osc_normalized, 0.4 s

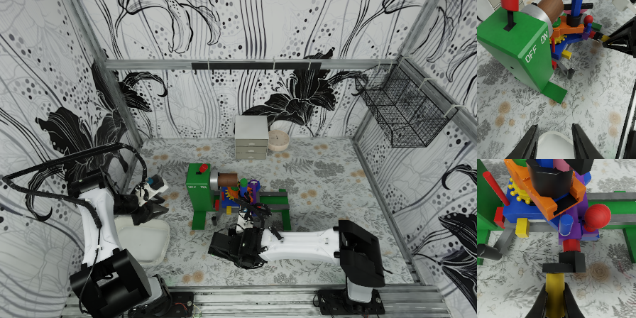R 205 37 112, 72 -2 -70, -5 -100 -2, 15. L 236 298 228, 34 -63 -70, -88 -47 0, 33. Camera -125 60 884, 64 -1 -77, -1 -100 0

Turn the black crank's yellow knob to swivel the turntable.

[-0.026, -0.115, -0.044, -0.076, 0.058, 0.006, 1.00, 0.000, 0.000, 0.000, 0.000, 0.000, 0.000, 0.32]
